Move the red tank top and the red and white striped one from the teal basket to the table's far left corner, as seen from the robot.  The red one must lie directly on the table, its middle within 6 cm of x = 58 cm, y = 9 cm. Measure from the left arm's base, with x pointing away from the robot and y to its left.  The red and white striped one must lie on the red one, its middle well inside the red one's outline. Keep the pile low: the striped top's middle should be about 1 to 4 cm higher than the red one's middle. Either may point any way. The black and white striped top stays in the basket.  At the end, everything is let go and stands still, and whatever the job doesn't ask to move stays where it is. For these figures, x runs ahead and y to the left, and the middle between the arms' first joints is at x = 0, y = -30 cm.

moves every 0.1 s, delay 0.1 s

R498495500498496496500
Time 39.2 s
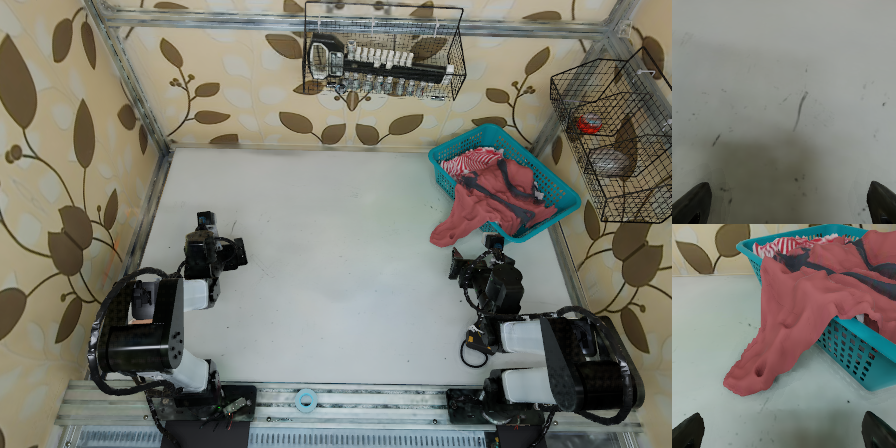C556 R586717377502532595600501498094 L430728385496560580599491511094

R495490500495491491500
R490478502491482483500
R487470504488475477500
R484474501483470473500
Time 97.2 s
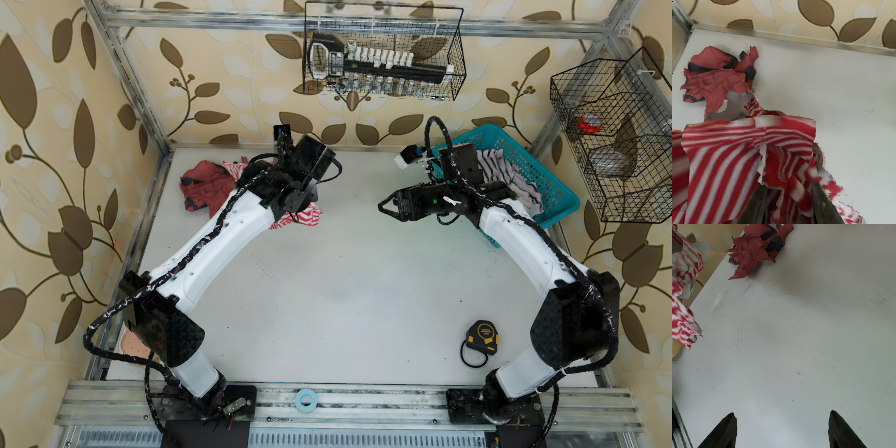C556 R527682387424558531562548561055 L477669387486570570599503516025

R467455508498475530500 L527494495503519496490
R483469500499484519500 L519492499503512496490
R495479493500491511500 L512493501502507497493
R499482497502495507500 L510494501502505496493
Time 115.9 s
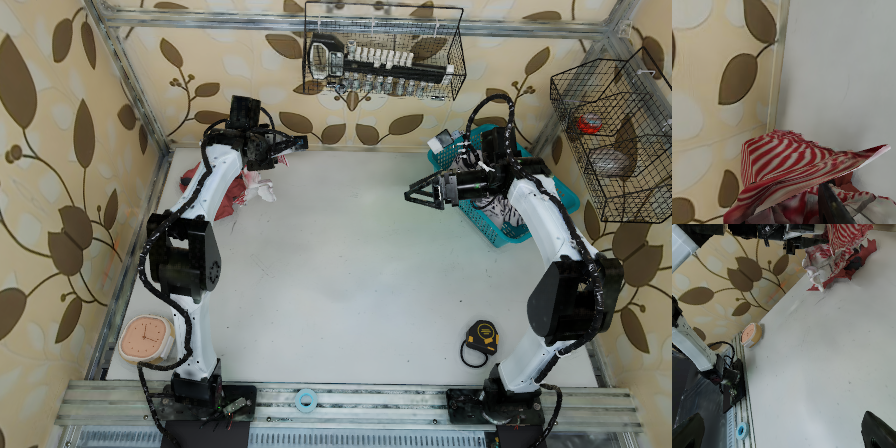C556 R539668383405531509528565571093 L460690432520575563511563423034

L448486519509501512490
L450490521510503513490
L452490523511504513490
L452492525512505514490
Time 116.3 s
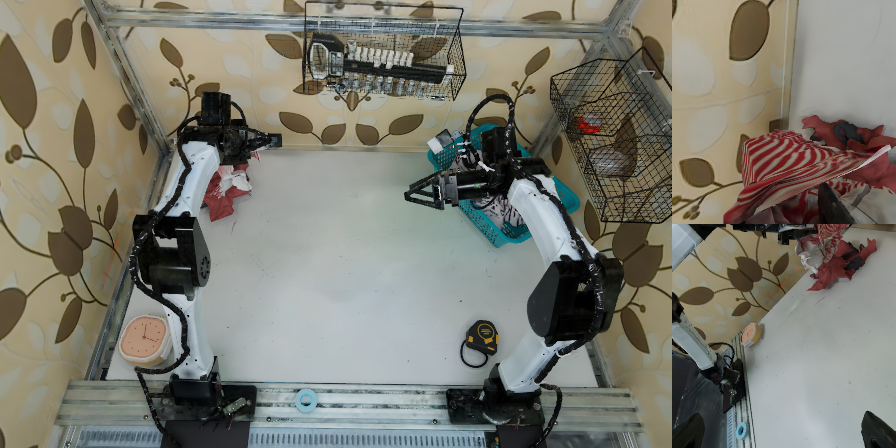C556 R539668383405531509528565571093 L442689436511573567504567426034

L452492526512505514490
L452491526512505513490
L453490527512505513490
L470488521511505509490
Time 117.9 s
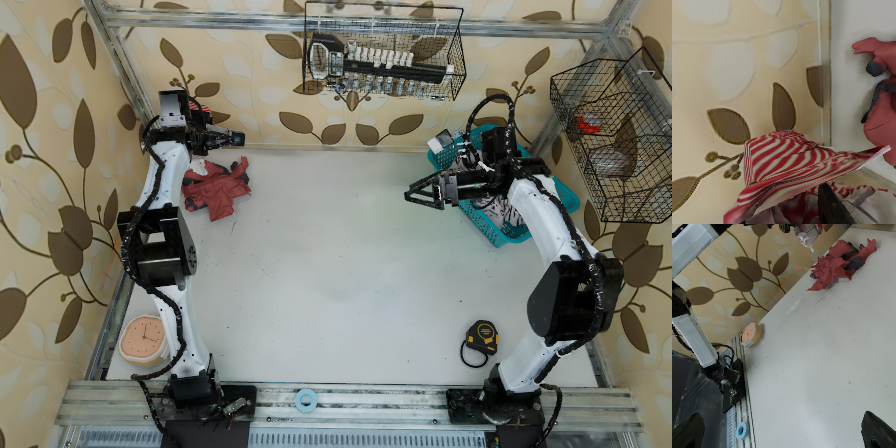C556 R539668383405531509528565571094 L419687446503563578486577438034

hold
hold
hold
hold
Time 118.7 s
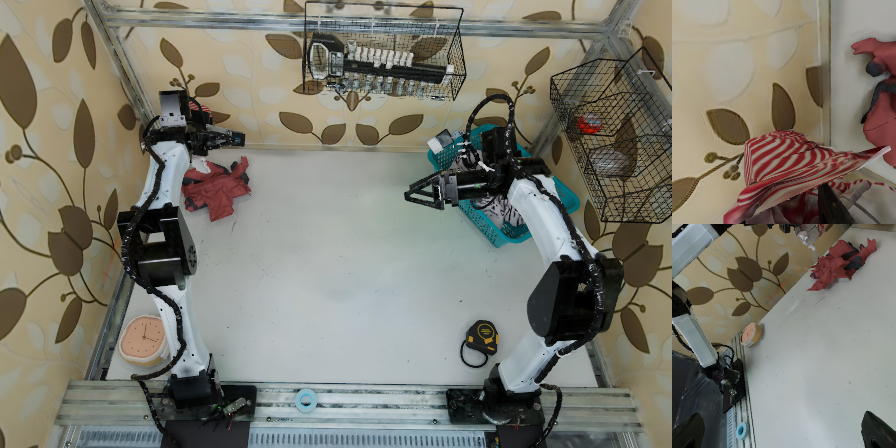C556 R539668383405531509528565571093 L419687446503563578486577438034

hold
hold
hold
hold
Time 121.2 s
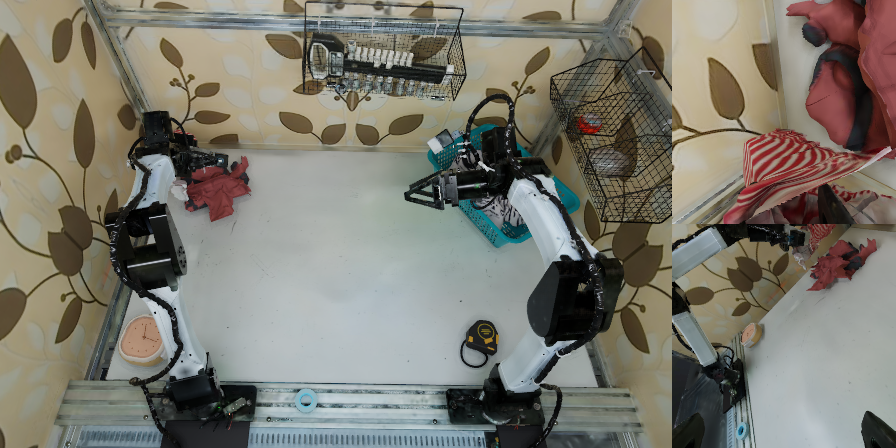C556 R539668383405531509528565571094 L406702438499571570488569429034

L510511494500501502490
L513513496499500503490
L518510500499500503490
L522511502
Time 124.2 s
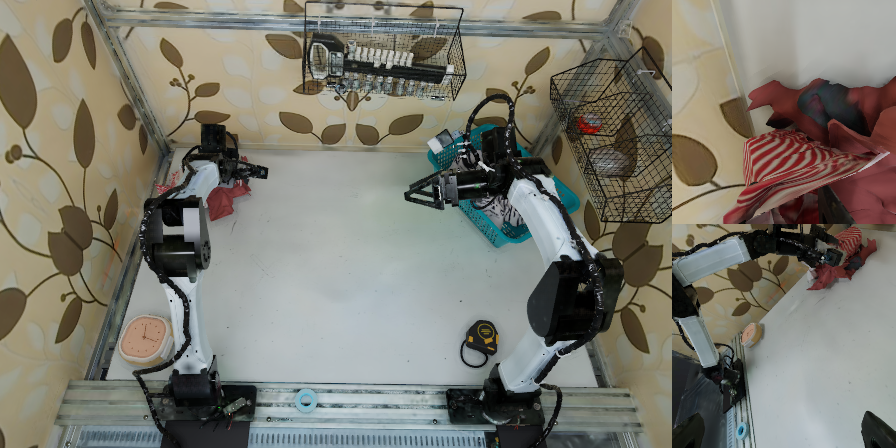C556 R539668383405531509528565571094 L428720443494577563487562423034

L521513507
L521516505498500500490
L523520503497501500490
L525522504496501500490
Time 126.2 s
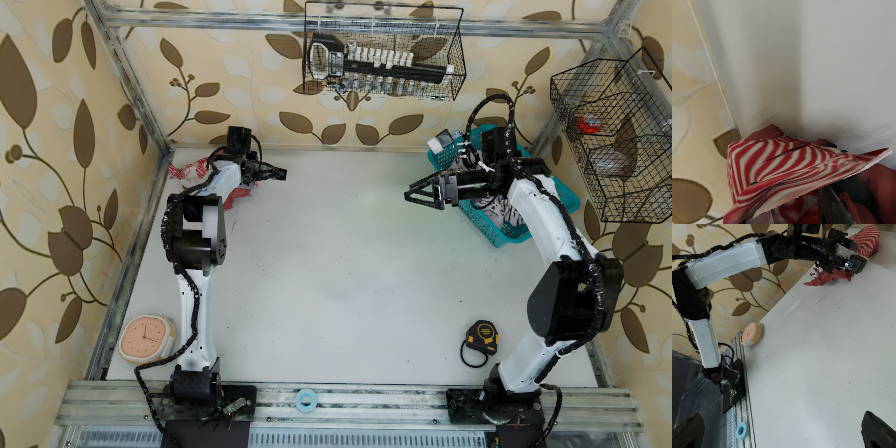C556 R539668383405531509528565571094 L438728447492579561487560421034

L499504498
L500503499
L500503499
L500502499
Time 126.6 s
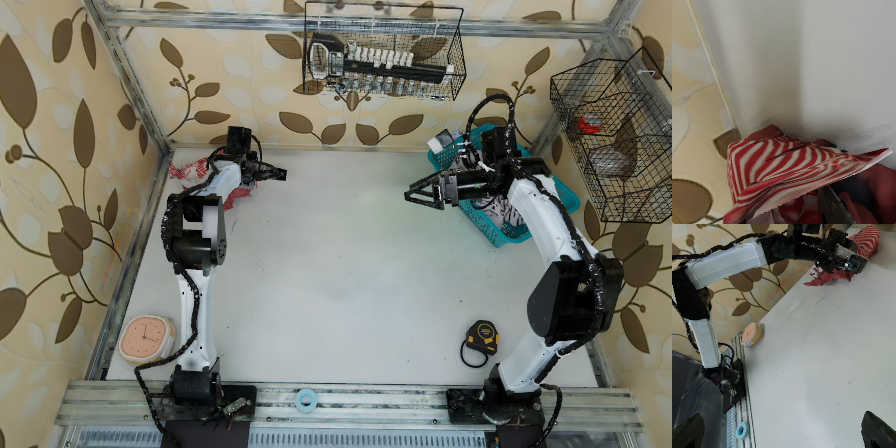C556 R539668383405531509528565571094 L438728447492579561487560421034

L500503499
L500502499
L500502499
L499502499
L499502499
L499502499
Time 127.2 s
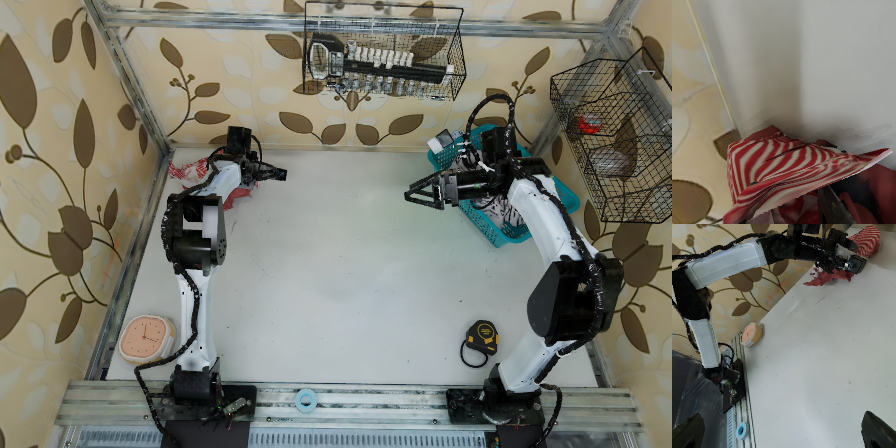C556 R539668383405531509528565571094 L438728447493579561487560421034

L499502499
L499502499
L499502499
L499502499
L499502499
L499502499
L498498498500499500490
L497494497501499500490
L495485494503499501490
L493477491504499501490
L492470488504498502490
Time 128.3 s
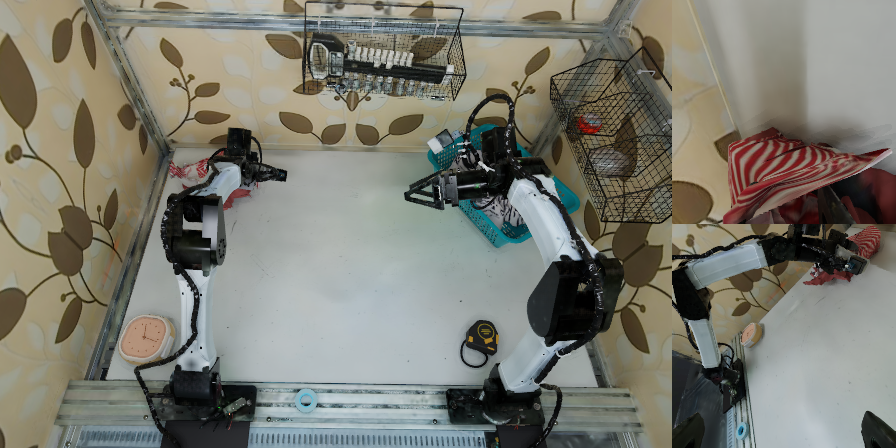C556 R539668383405531509528565571094 L438728446493578562486561422034

L492464488504498502490
L496466487505496502490
L497467487505494502490
L499472489505493502490
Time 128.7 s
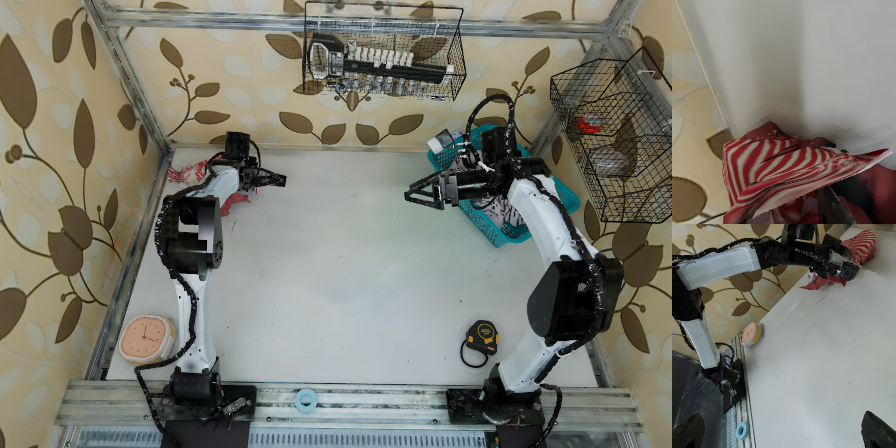C556 R539668383405531509528565571094 L438728441494580560486559420034

L500476493505492501490
L501482498504492501490
L502487502503492500490
L502491506503493500490
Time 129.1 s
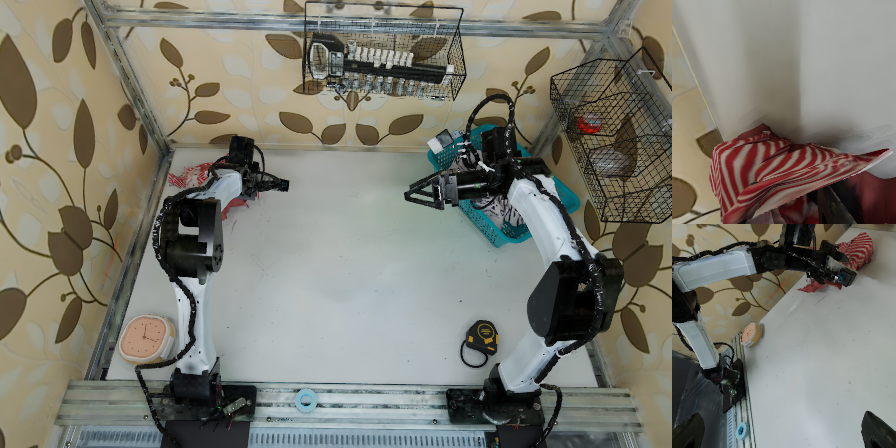C556 R539668383405531509528565571094 L440729437492581558488557419034

L502496508502493500490
L500495510503494500490
L498493509503495501490
L495492507503495501490
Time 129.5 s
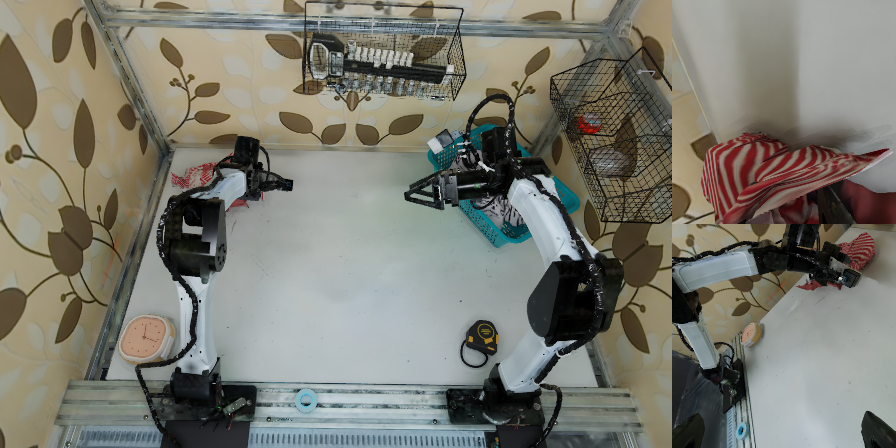C556 R539668383405531509528565571094 L442730437492582557491556418034

L494491507504495501490
L494491508504496502490
L494491508504496502490
L494491508504496502490
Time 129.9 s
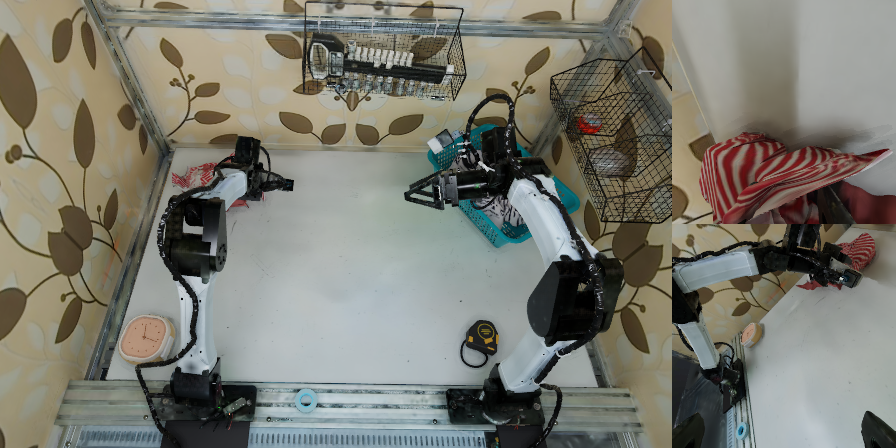C556 R539668383405531509528565571094 L443730437492582556492556417034

L495491507504497501490
L496492506503498501490
L497492505503499501490
L498492505
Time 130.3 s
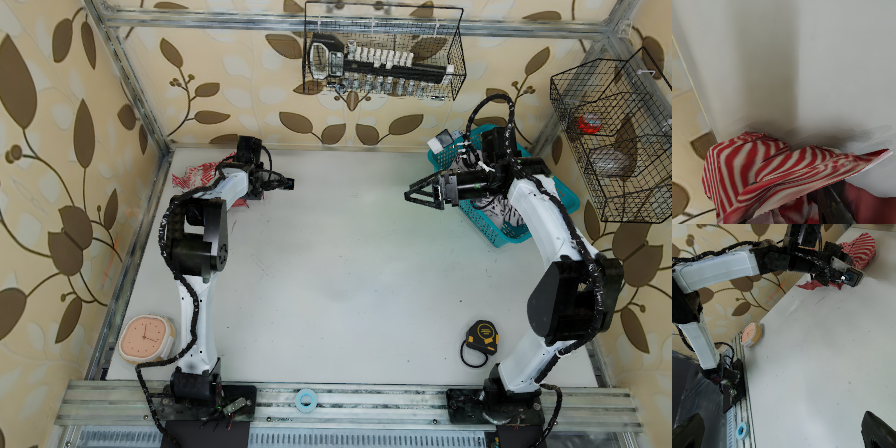C556 R539668383405531509528565571094 L443730437490582557493556418034

L499493504
L499494504
L499494503
L499494503
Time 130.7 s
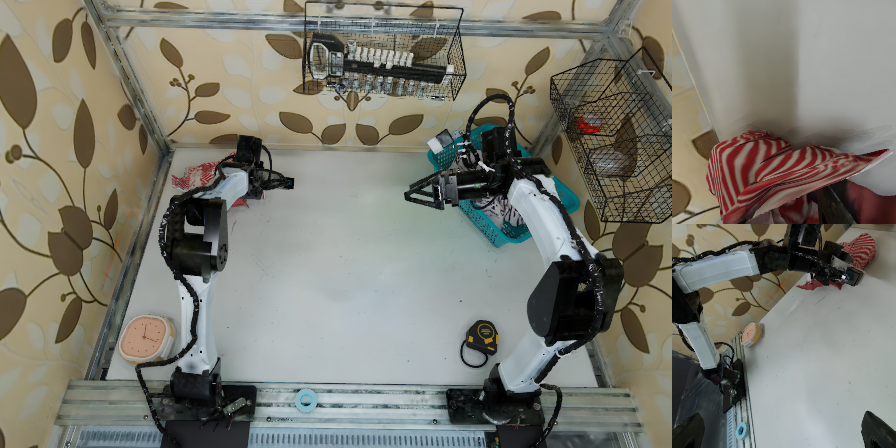C556 R539668383405531509528565571094 L442729437489581557493557418034

L500495503
L500495503
L500495502
L500495502
L500496502
L500496502
L500496501
L500497501
L500497501
L501497501
L500497500
L500498500
L501497500
L500498500
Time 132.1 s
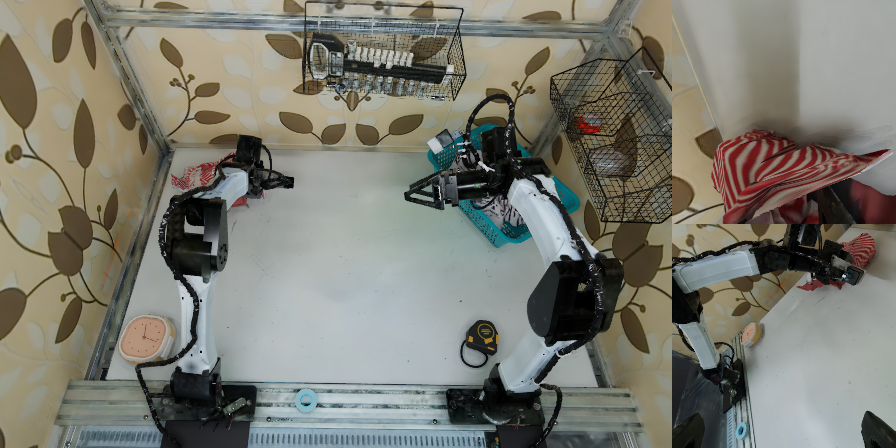C556 R539668383405531509528565571094 L442729438489581558493558419034

L500498500
L500498500
L500498500
L500498500
L500498500
L496494499
L493490499502501500490
L486482498503502500490
L481475496505502500490
L478473494505503500490
L478474492504504500490
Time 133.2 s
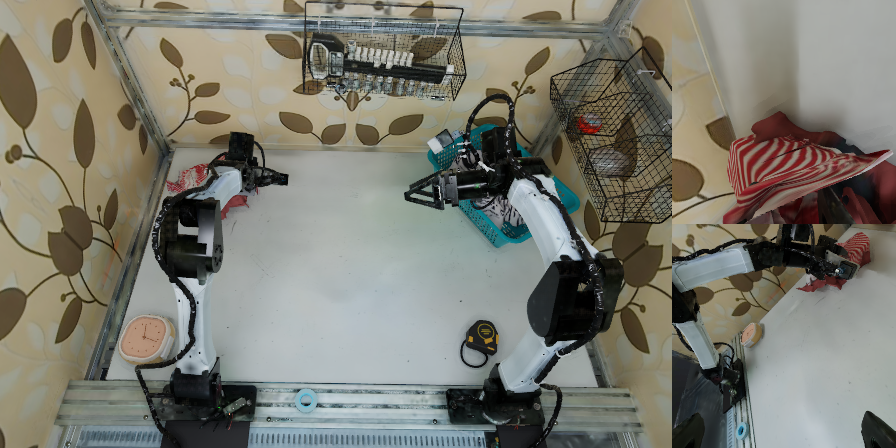C556 R539668383405531509528565571094 L437724438489579561492560421034

L480477491504506499490
L482479490504507499490
L482480488504507498490
L480480488504507498490
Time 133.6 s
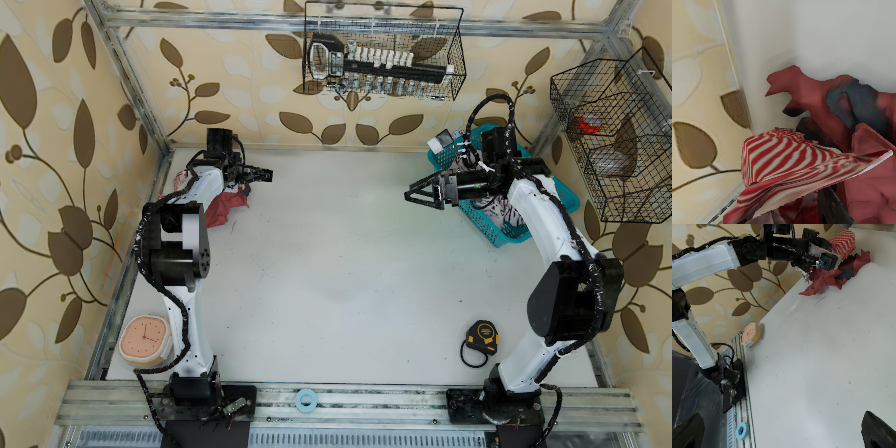C556 R539668383405531509528565571094 L429716436490576564490564423034

L482480487504508498490
L484481487504509498490
L496489483503511498490
L507496480502513499490
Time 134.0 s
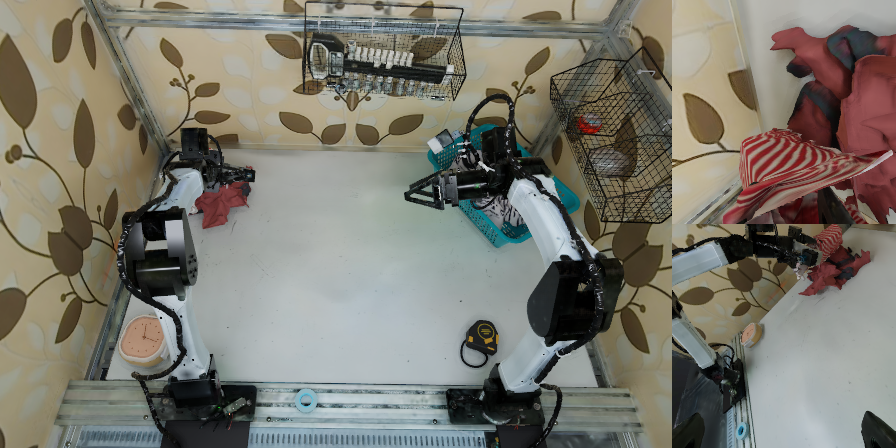C556 R539668383405531509528565571094 L420709432494574567488566426033

L516502478501513499490
L519504480501513499490
L523507490501510499490
L527510499501507500490
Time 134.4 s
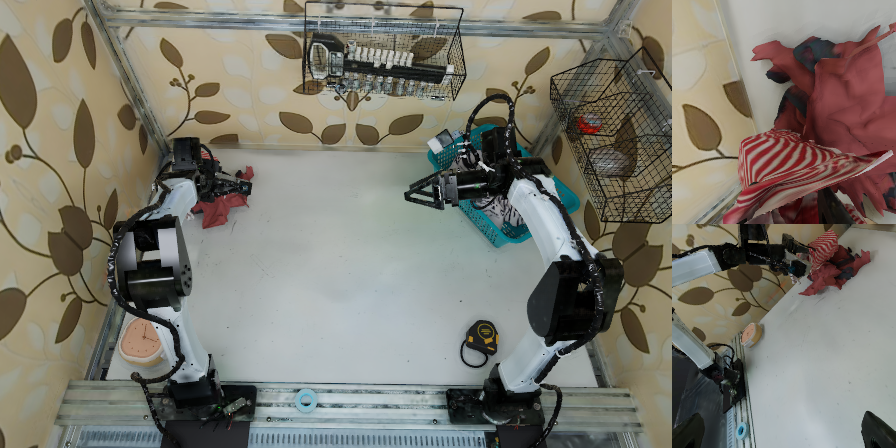C556 R539668383405531509528565571094 L422711424500575566482565427033

L531514505500504500490
L535519507498503500490
L533526507496501500490
L527533507495498500490
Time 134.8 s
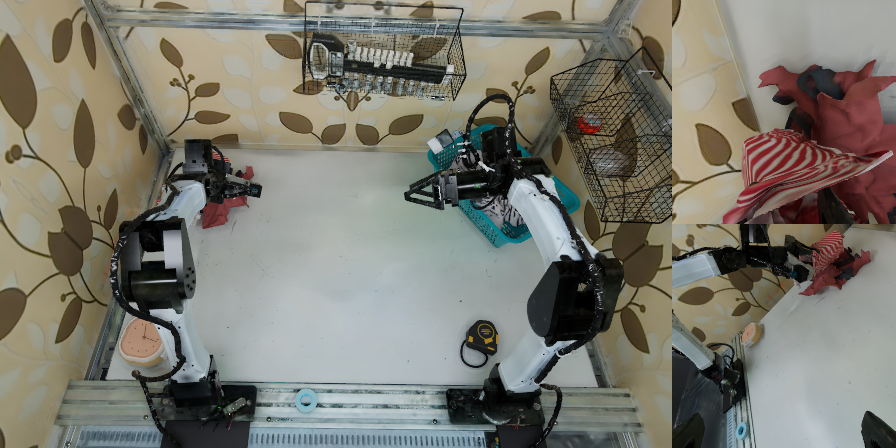C556 R539668383405531509528565571094 L430711425503574567478566428033

L522536508494497500490
L520533509495497500490
L519530510496497500490
L519530509496498500490
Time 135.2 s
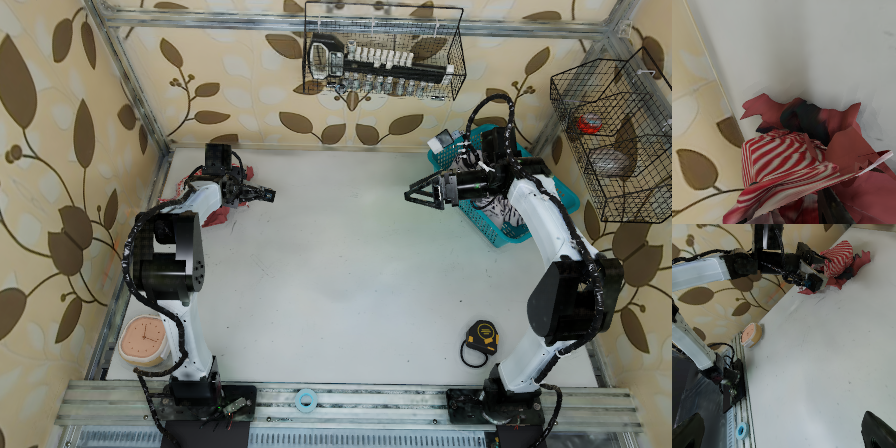C556 R539668383405531509528565571094 L435719426500577563478562425033

L516526505496499499490
L513522502496499499490
L508517501497499499490
L507515501497500498490
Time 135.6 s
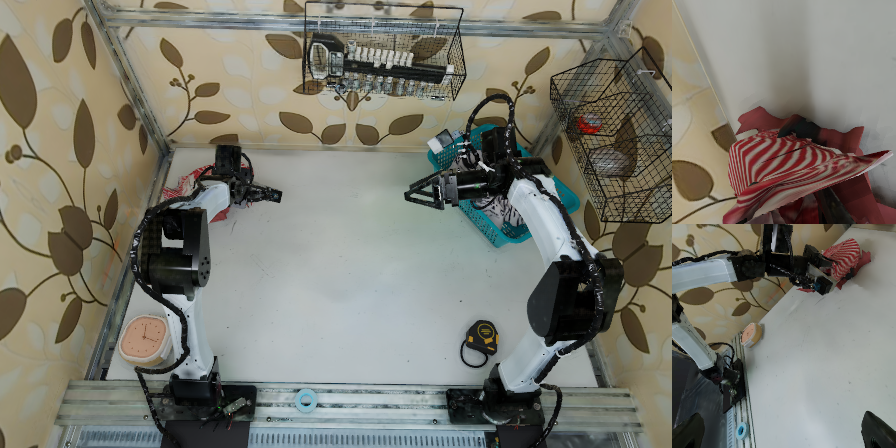C556 R539668383405531509528565571094 L438722428498578562478561424033

L507515500497500498490
L507516500497500498490
L507515499497501499490
L506511498
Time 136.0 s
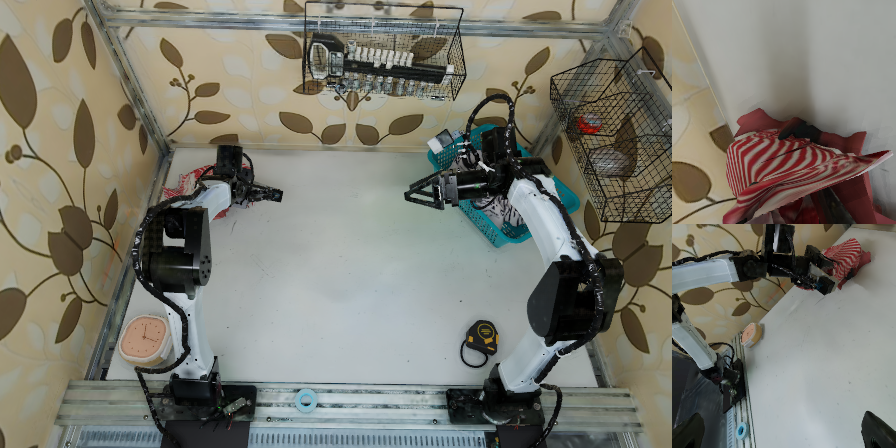C556 R539668383405531509528565571094 L439724428498579562479560423033

L504505498
L501502499
hold
hold
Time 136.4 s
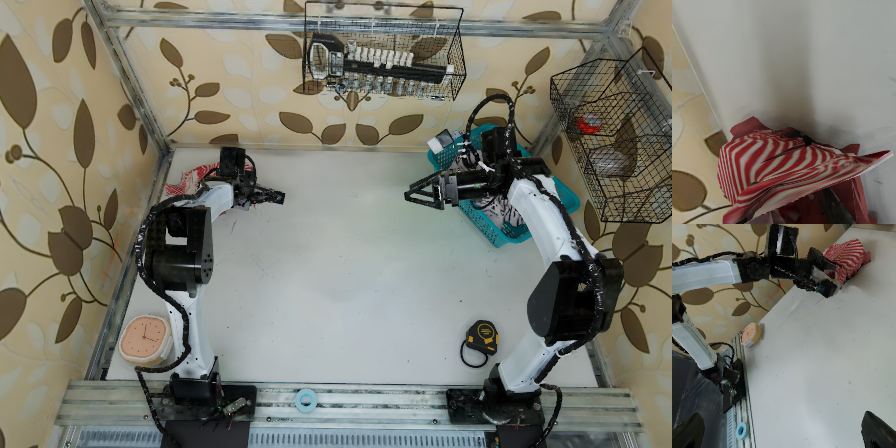C556 R539668383405531509528565571094 L440726428499579561479559422033

L500502501499500499490
L500503504498499499490
L500505508496499499490
L500507509494498499490
L499507504494498499490
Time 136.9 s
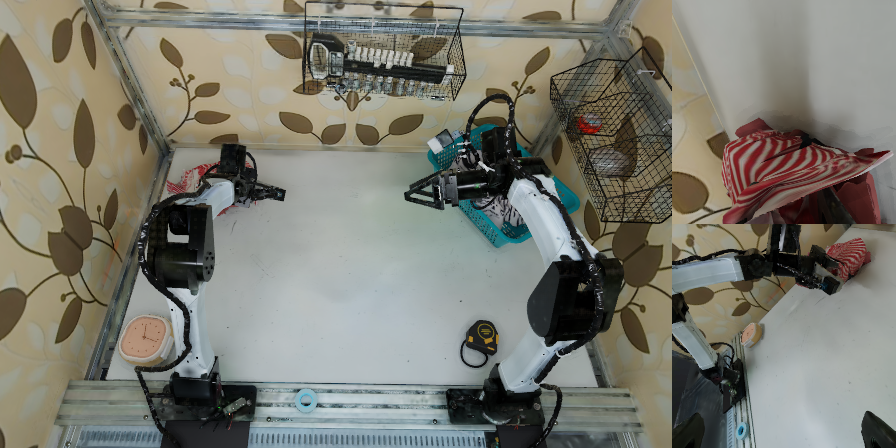C556 R539668383405531509528565571094 L440725431499579561480560422033

L499507498494499499490
L498506493495499500527
L498506493496499500527
L498506494497499500524
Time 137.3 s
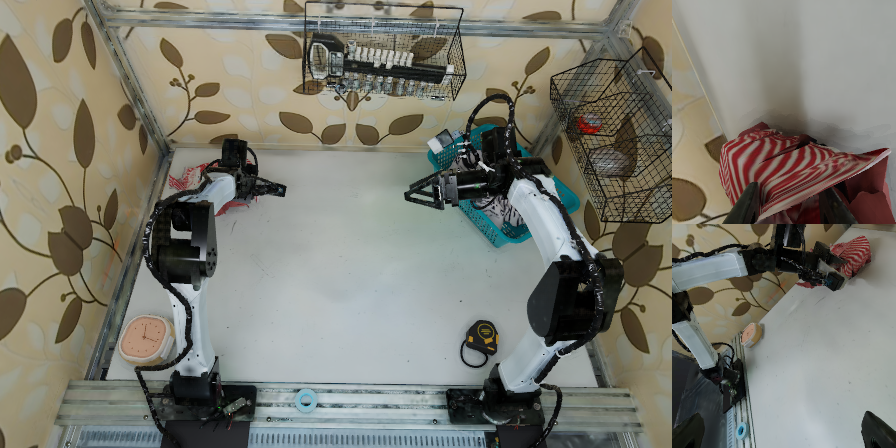C556 R539668383405531509528565571094 L440726433499581559481558421046

L498505495
L498505495
L498505495
L498505495
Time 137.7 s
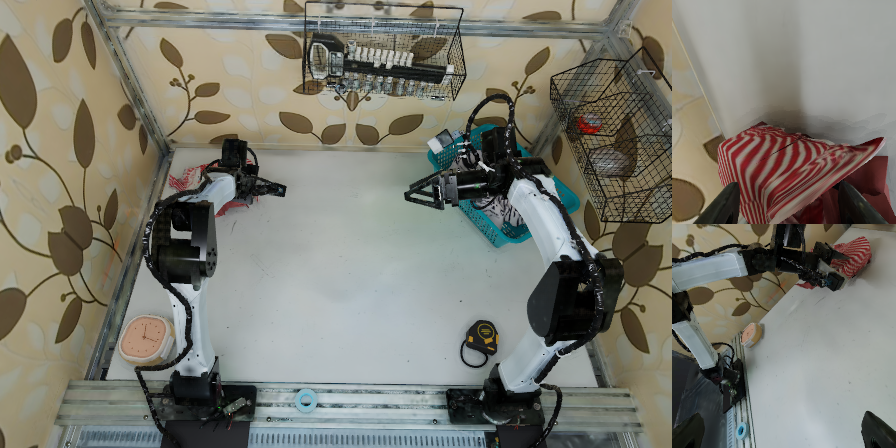C556 R539668383405531509528565571094 L440726433499581559481557420059

L498504496
L499504496
L500503497
L499503497
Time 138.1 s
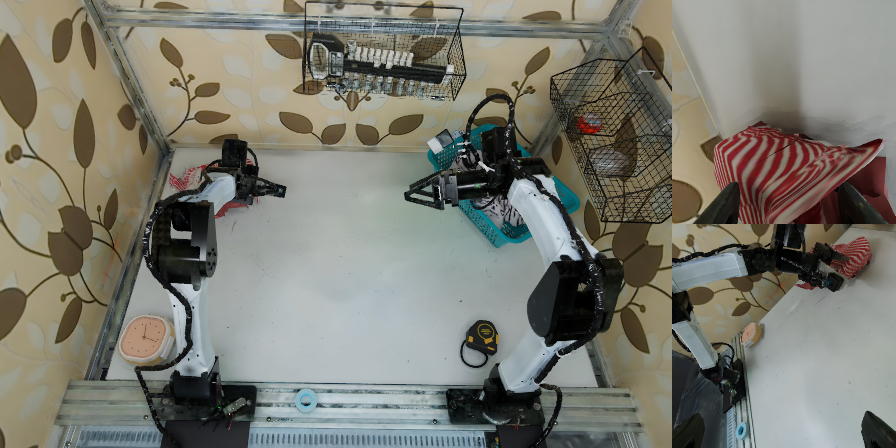C556 R539668383405531509528565571094 L440726432499582558481557420059

L499498493
L499494490
L500485482
L500474477
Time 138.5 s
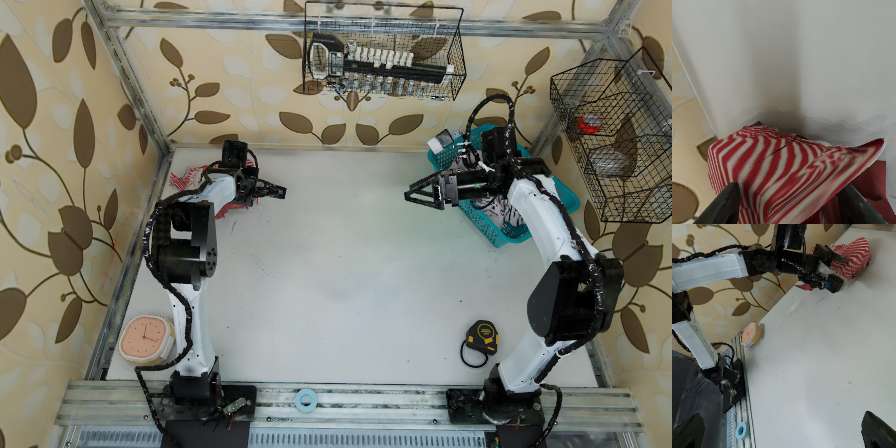C556 R539668383405531509528565571094 L440727431499582557482556419059

L500465472
L500458472501498499500
L503451469501489494508
L505448464500479489508
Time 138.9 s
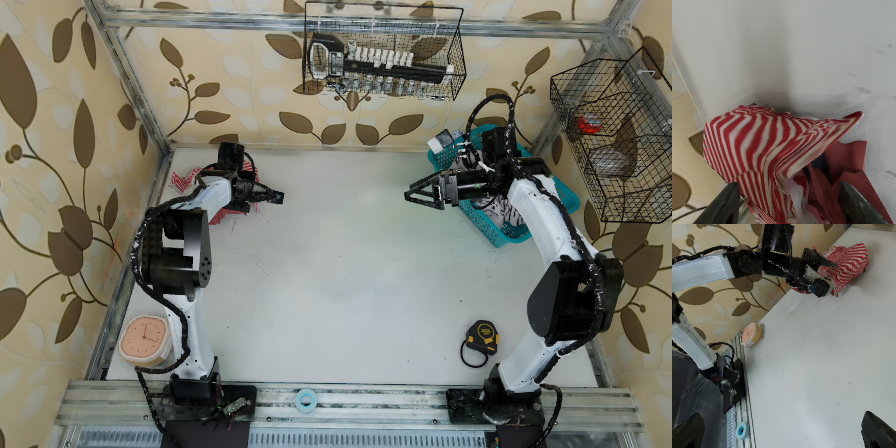C556 R539668383405531509528565571094 L440722422499585553484552416061

L506444461500470485512
L506443458500464482508
L501450459501461480510
L496457461502460478507
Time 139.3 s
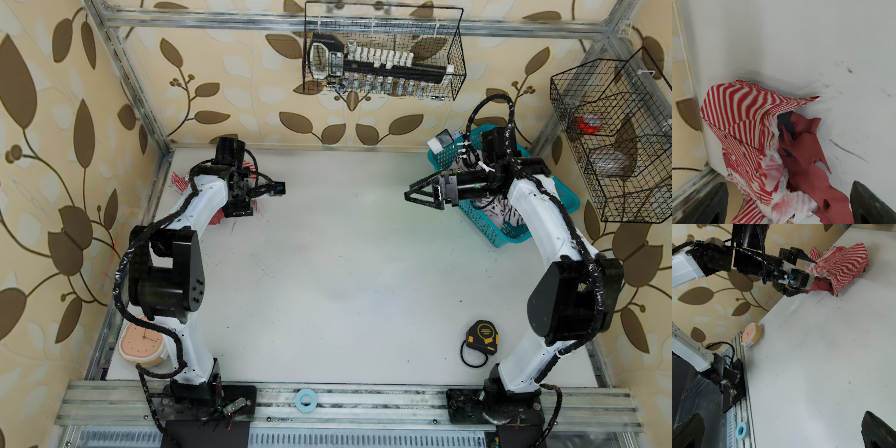C556 R539668383405531509528565571094 L442709409497587549513549414075

L490467467505460476507
L487472473508460475500
L486475479512461473500
L483474485516461472500
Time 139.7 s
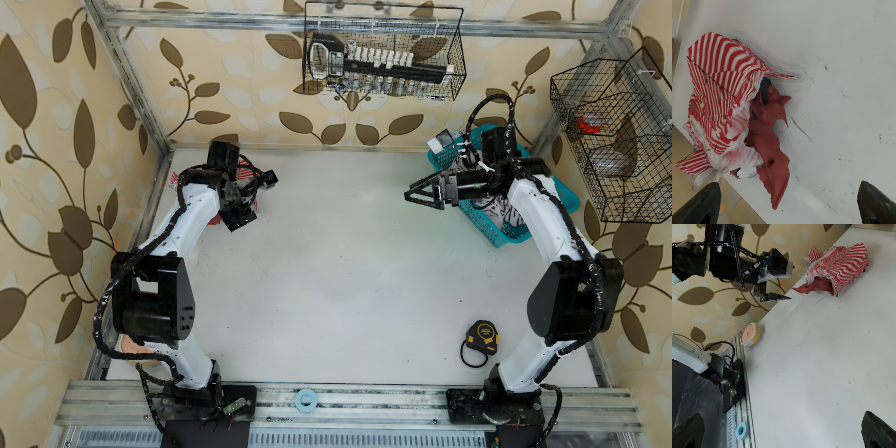C556 R539668383405531509528565571094 L441703396496589546554541426083

L482472490519461472505
L484469494521462473505
L485467497523462473506
L484467498523462473500
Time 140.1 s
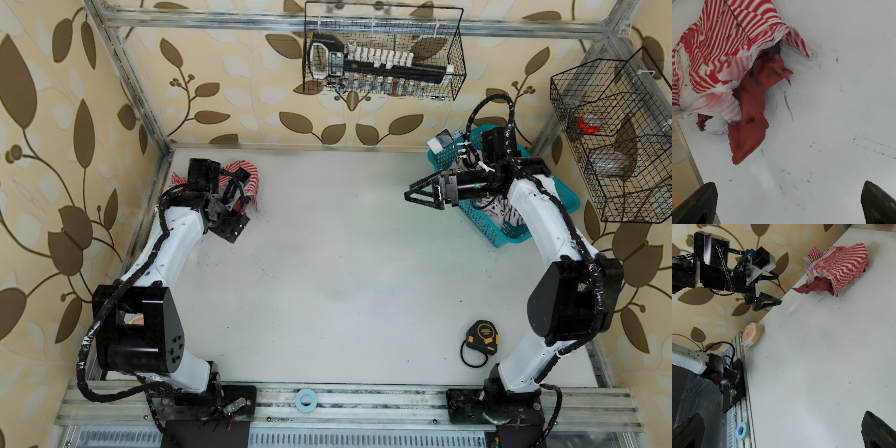C556 R539668383405531509528565571094 L435702387497586551586528457088

L483467497523462473505
L482466498523462473500
L487469503520473481500
L492472508516483488500
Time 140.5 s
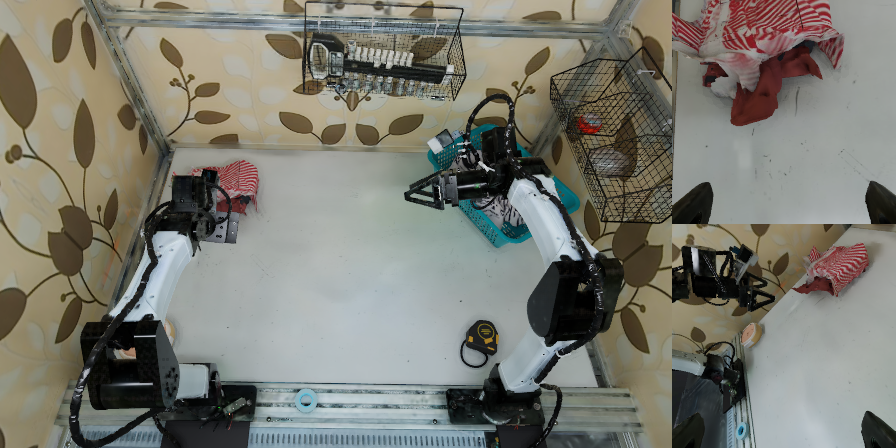C556 R539668383405531509528565571094 L431700382495580560600509496093

L496475512513492495500
L497478512512496498500
L497478511511498500500
L497479511511499500500
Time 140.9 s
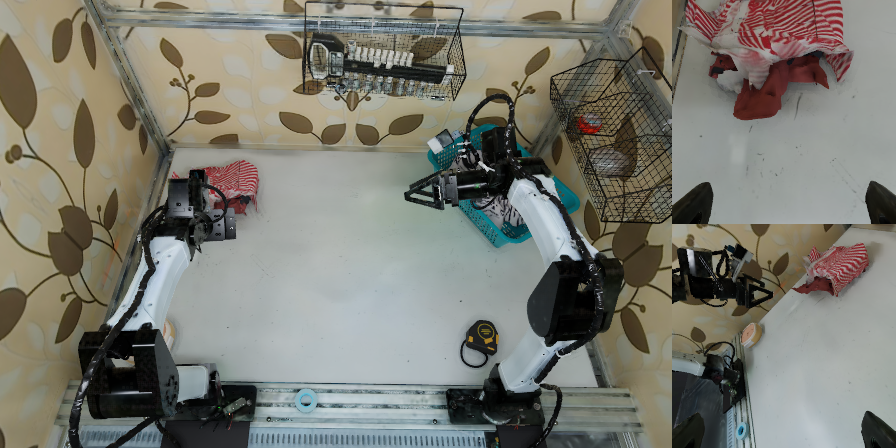C556 R539668383405531509528565571094 L430698382495578562600501507093

L497481509510499501500
L498485507508500501500
L499491505504500501500
L499497503
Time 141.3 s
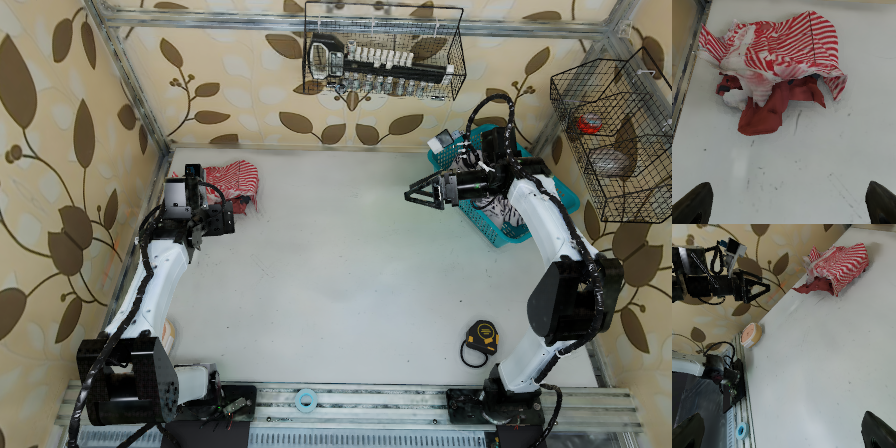C556 R539668383405531509528565571094 L430693384494573569600500508093

hold
hold
L500508505496501500489
L501515509493501500489
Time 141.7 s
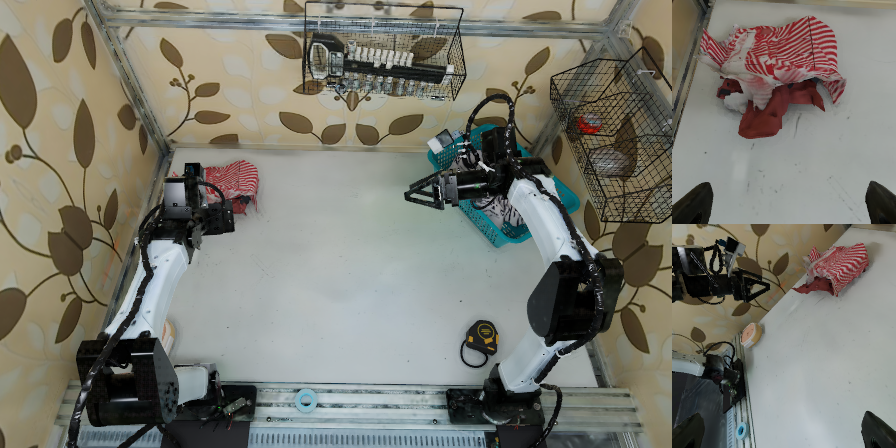C556 R539668383405531509528565571094 L430693385494572569600500508090

L502527517486501499470
L502534522482501499476
L504539524479502499464
L506543521477502498476
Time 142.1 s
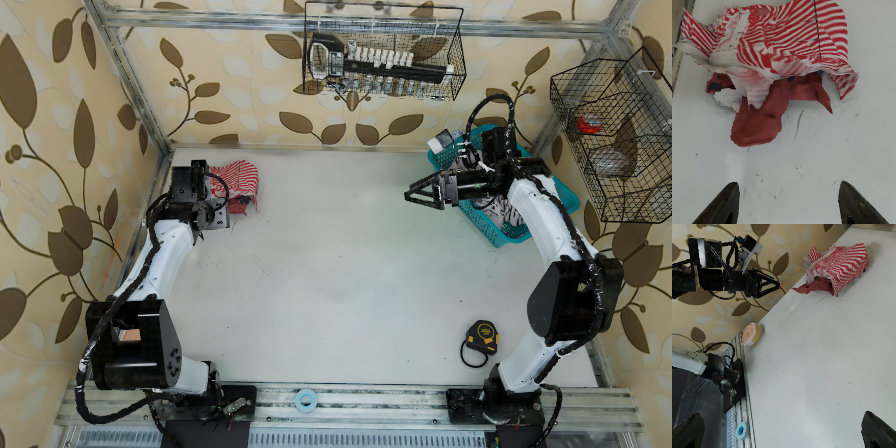C556 R539668383405531509528565571094 L429701391495580559600501508054

L507544518476503498464
L507544516476503498476
L507544512479503498481
L507545508482503498493
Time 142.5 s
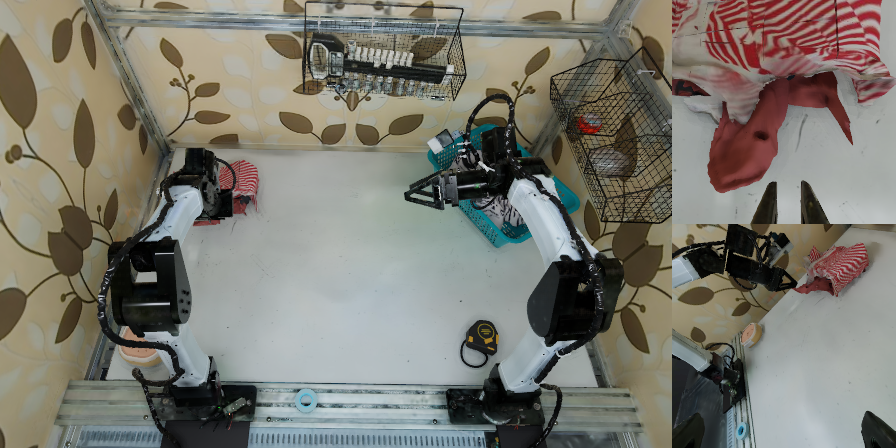C556 R539668383405531509528565571094 L429714401496591542600501507010

L507545504486503498500
L506544504490502499500
L506542505494502499496
L505540509497502499500
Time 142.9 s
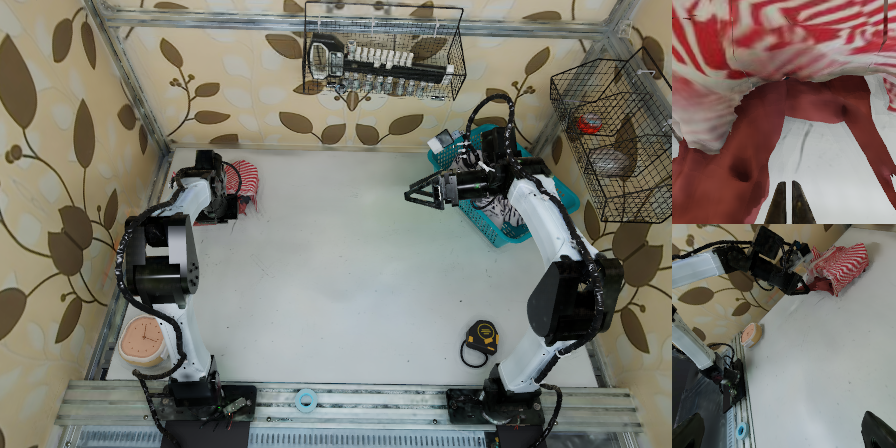C556 R539668383405531509528565571094 L429728404497595530600501507001

L504531514498502499500
L504525515498502499500
L505515518497502499500
L505506522
